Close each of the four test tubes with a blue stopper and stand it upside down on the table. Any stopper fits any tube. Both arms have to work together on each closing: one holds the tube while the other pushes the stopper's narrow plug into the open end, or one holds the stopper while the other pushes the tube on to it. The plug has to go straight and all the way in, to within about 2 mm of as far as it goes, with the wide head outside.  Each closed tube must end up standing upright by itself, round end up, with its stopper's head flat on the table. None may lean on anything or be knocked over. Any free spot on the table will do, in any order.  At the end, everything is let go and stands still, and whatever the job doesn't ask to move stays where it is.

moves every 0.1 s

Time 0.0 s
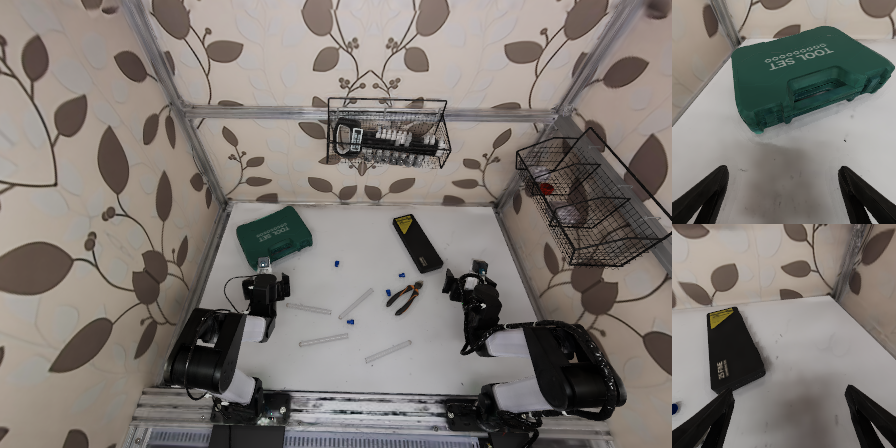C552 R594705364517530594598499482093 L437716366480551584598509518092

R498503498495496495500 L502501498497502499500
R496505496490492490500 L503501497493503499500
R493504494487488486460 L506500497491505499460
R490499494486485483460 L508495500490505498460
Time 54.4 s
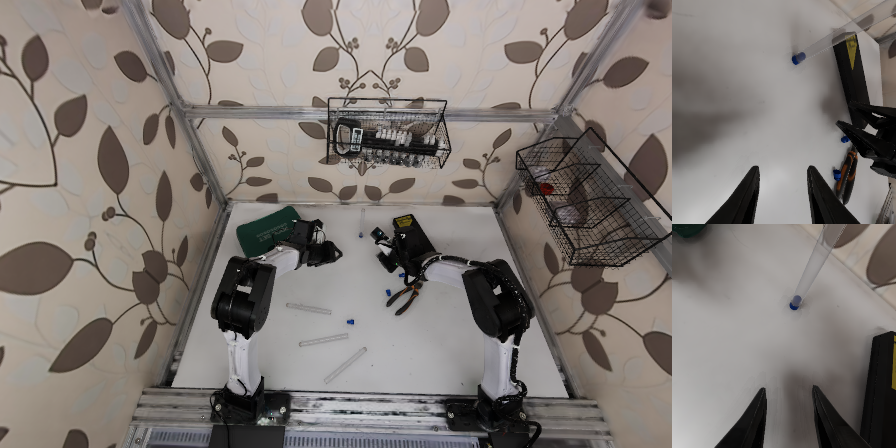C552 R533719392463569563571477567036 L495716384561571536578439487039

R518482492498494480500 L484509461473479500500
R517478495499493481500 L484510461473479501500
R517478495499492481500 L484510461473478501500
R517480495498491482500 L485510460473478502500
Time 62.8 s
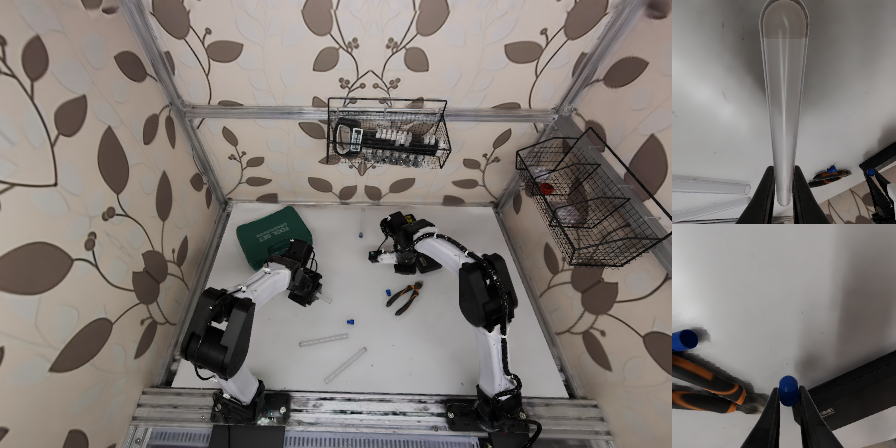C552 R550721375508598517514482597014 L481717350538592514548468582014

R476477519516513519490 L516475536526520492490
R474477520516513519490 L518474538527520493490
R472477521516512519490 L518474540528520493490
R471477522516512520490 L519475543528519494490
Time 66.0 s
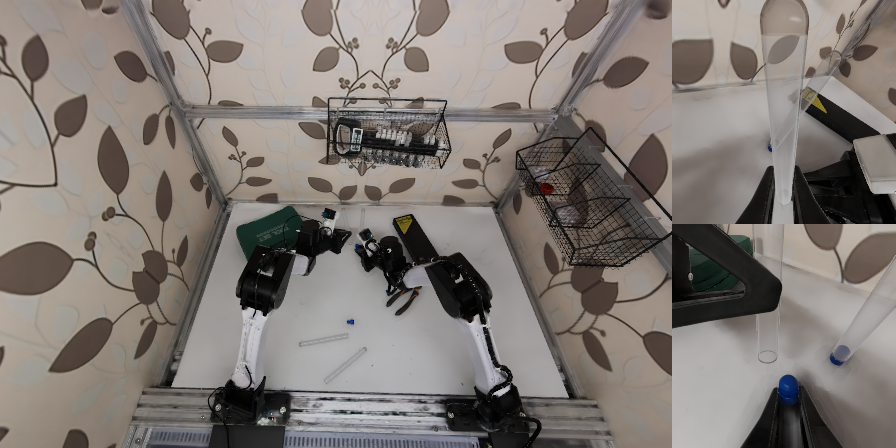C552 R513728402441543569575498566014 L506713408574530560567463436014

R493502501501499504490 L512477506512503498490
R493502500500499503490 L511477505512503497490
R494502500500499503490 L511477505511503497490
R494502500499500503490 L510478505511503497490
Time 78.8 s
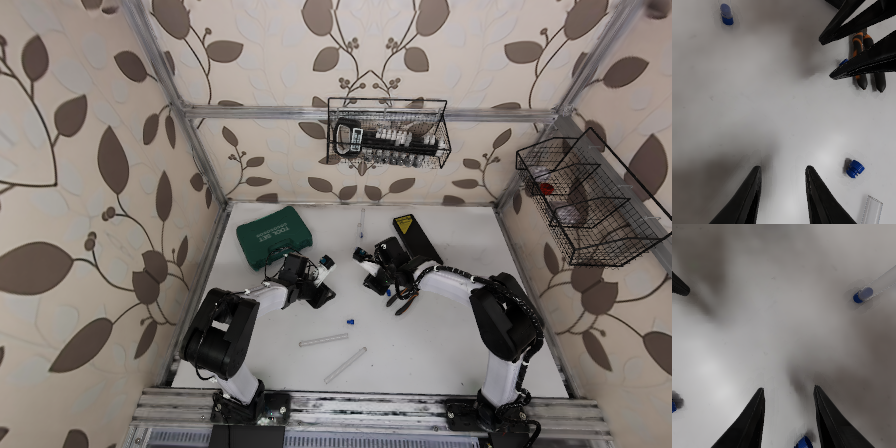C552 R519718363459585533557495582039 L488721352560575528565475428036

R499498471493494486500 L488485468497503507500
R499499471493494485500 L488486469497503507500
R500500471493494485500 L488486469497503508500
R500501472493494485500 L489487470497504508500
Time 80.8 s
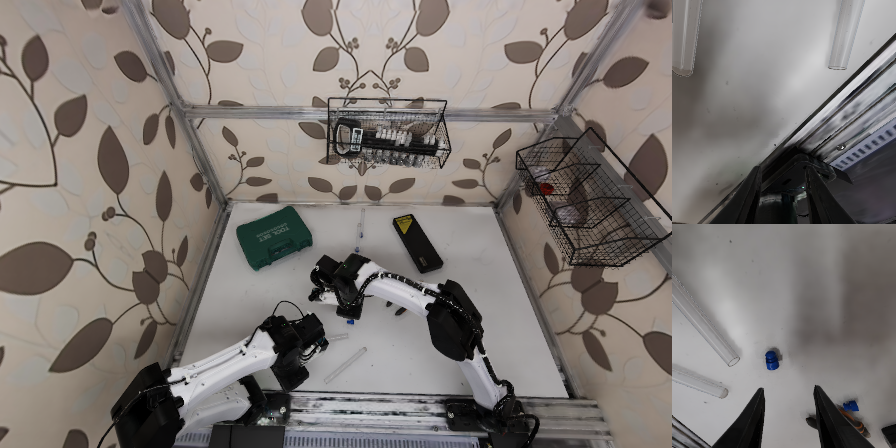C552 R505717336505600504520495598039 L462717288495599485561491421036

R513514486493494484500 L508492499503497505500
R514512486494495485500 L511492504504496501500
R514513487494496486500 L513492505505496500500
R512514488495496487500 L514492505504497501500
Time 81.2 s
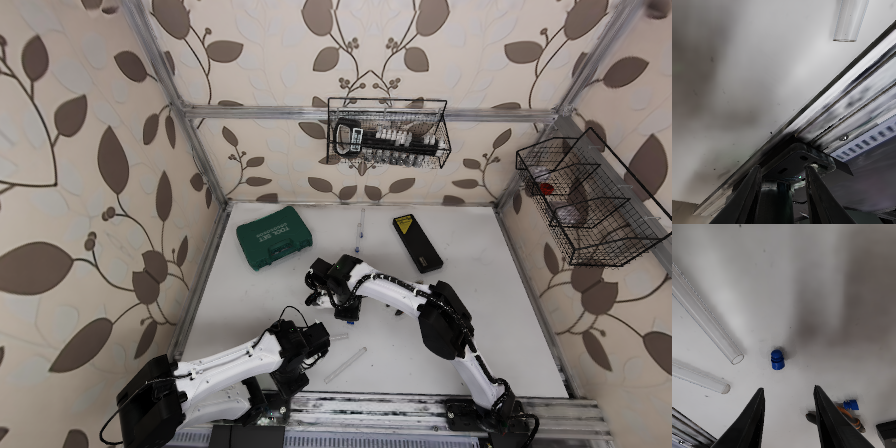C552 R505718335512599502516496599039 L460717285485598484561496421036

R511516489495496488500 L515492504504498502500
R511516489495496487500 L515493503504498501500
R511515490495496488500 L515493503504498500500
R511513491495497489500 L515494505504497498500
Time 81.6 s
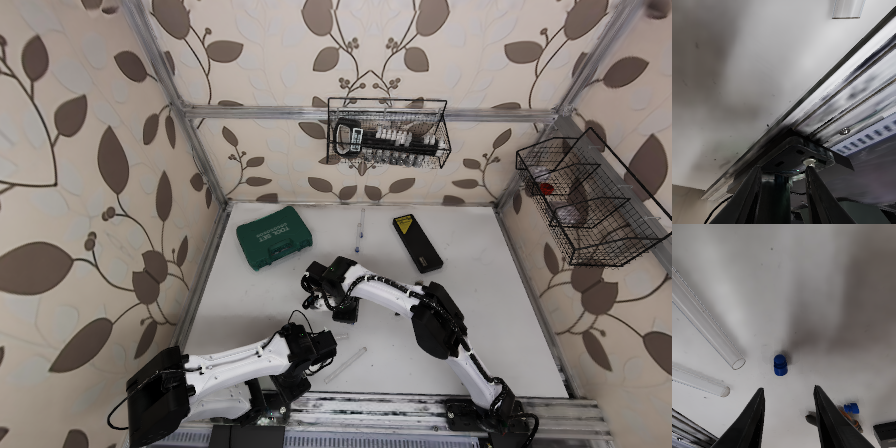C552 R504720334516599501513497599039 L460717283478596484559499419036

R513511491495498490500 L516494508504497496500
R513510492496499491500 L517494509504497494500
R513510492496499492500 L517494510505497494500
R512510492496499492500 L517494510505497494500
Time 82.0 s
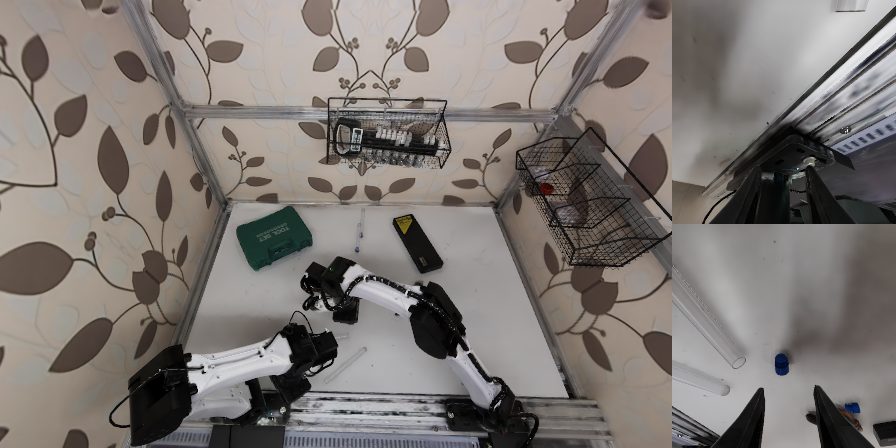C552 R505721333518598500512498599039 L460716283477596483560501420036

R511509492497499493500 L517494510504497494500
R508507494497499494500 L515495508504498494500
R505503496499499497500 L511498505503499496500
R503501498 L507500503502499497500
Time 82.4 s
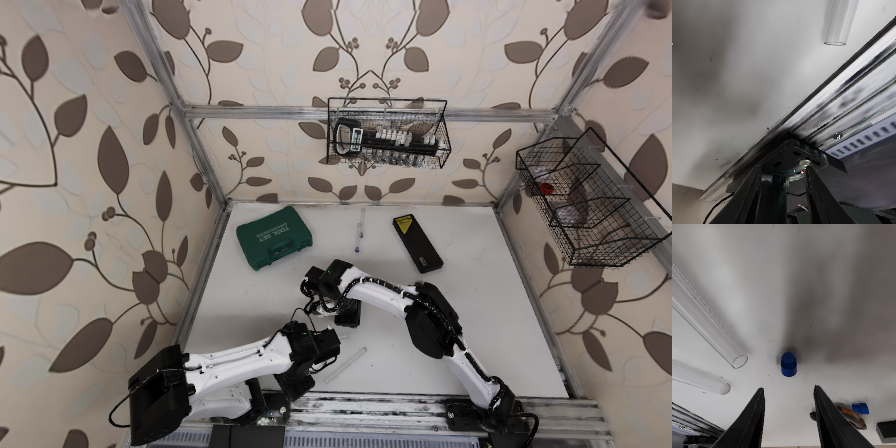C552 R508723332524597498511500599039 L463715284480597486561501421036

L505500503
L503500502
L502500501
hold
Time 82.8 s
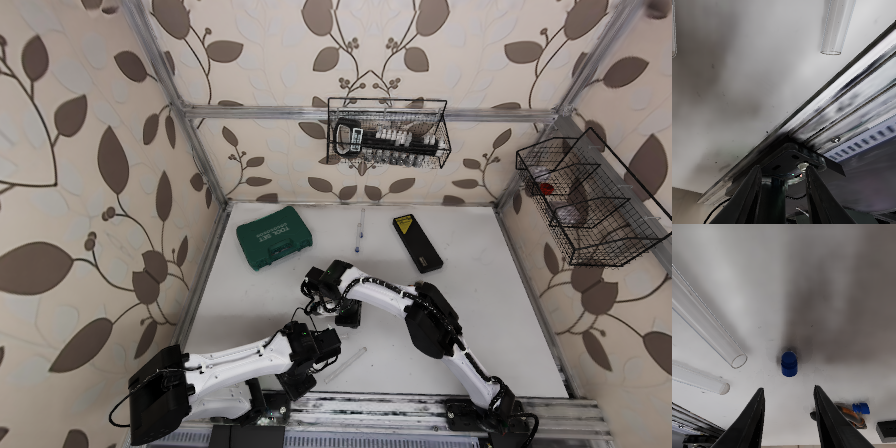C552 R508723331524597497511500599039 L464715285482597487561501421036

hold
R499498501
R498498501
R498498501
R498497501
R498502502
R499506502500499501500
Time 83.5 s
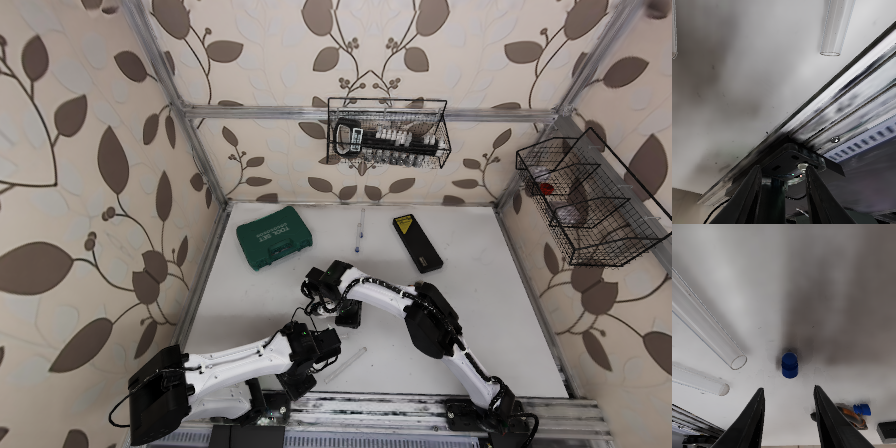C552 R508724331524597497511500599039 L464715285482597487561500421036

R499508502
R499509503500498501500
R499510503
R500511502
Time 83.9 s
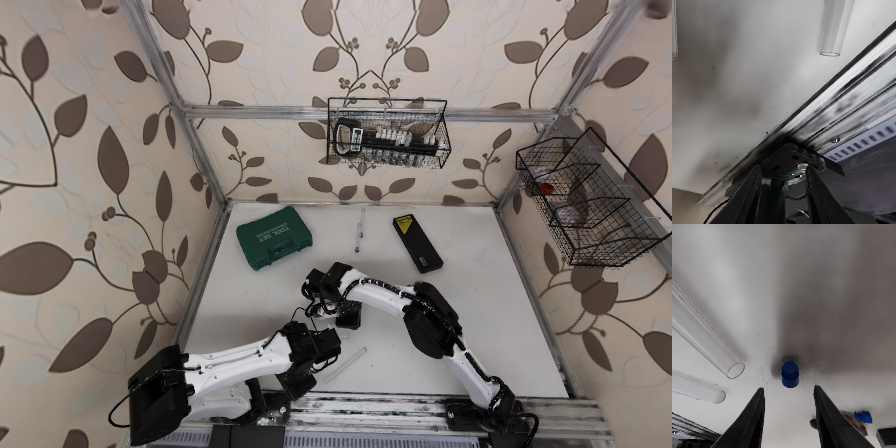C552 R508726331524597498509500600039 L464715285482598487561500421036

R500512502
R500509502
R500507502
R500505502
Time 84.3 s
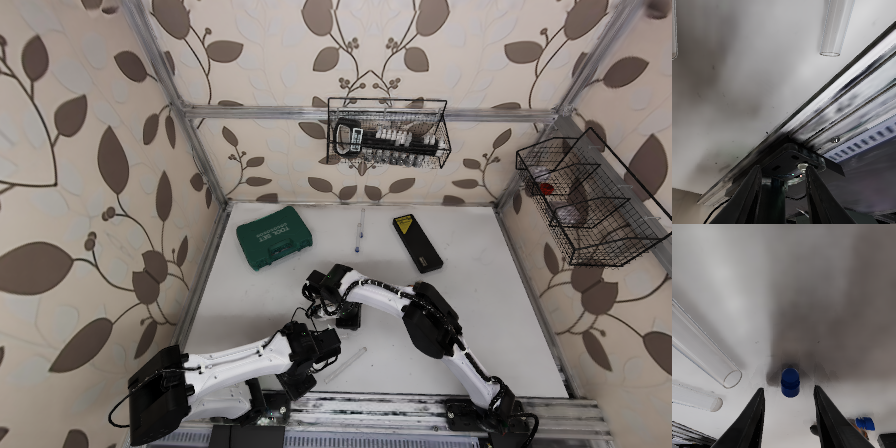C552 R508727331523597498509500600039 L464715285482598487561500421036

R500504502
R501504502
R501504501
R501504501
R501504501
R501504500
R501504500
R500503500
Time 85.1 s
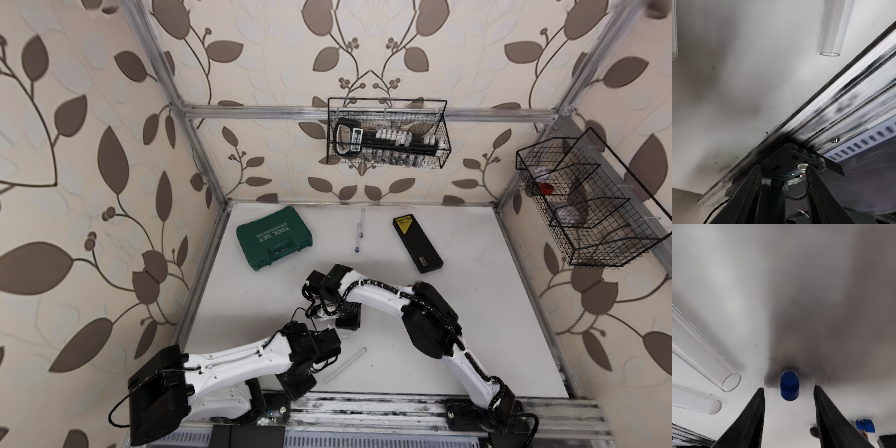C552 R508728332523597498509500600039 L464715285482598487561500421036

R500502500
hold
hold
R499498501
R499498501
hold
R499498500
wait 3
R501499500
R502499500
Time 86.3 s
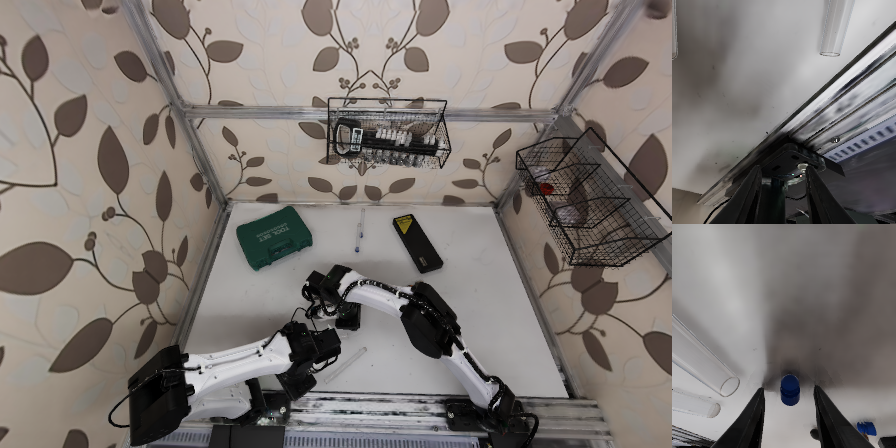C552 R508729332524597498509500600039 L464715285482598487561500421036

R501499500500500500460
R501499499500500500460
R501499500500500500483
R501499500500500500487
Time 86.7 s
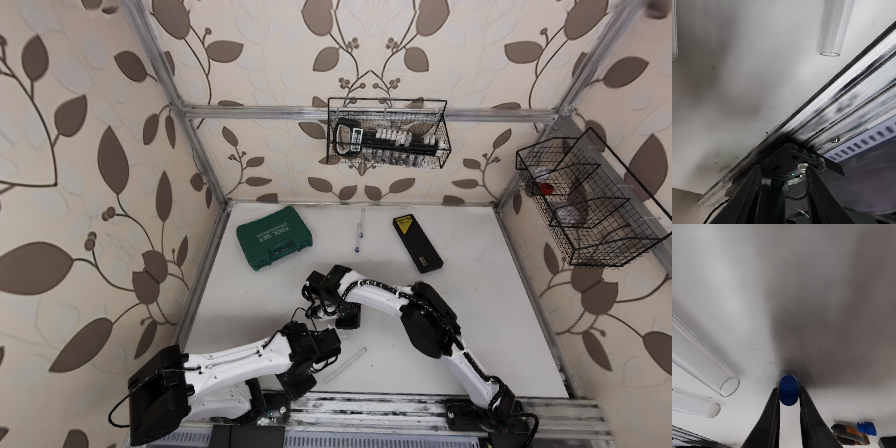C552 R508729332524597498509500600014 L464715285482598487561500421036

R501499500500500500487
R501499500500500500487
R501487499 L503494501
R501475499 L506488502
R500466503503505505490 L517487507
R499460507507510510490 L526490511
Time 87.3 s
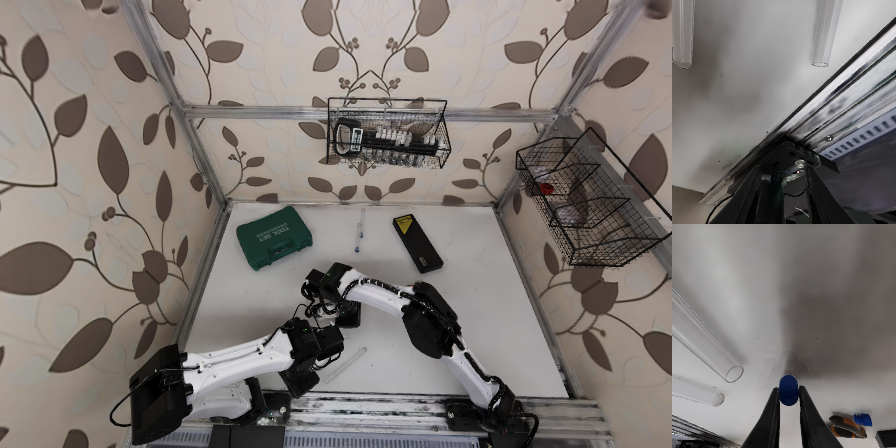C552 R508725332523597498509500600014 L467712286483598487561500421036

R502460513510514515490 L532497513
R504462519511518518490 L537502515
R505470526512519520490 L540506516
R506477530512519521490 L543509517
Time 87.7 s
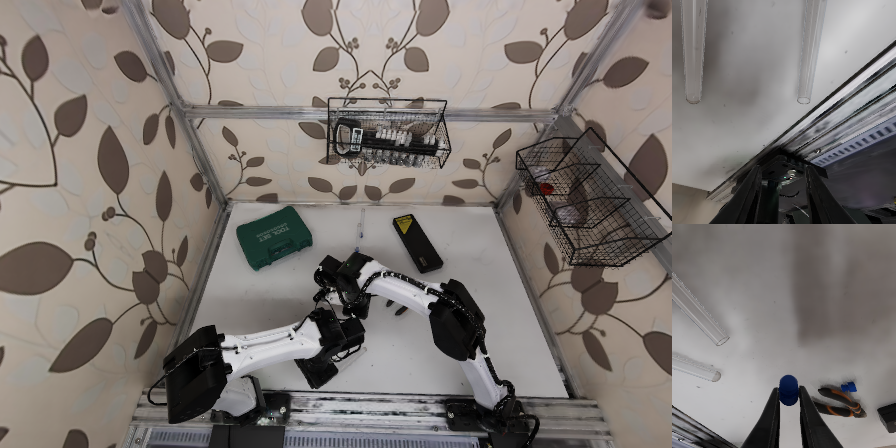C552 R513715337512599505524492597014 L478712291480597486561501420036

R508483531512519521490 L542512517
R508484531513518522490 L542514516
R499486524511513518490 L530511511
R498486524511512519490 L525511509
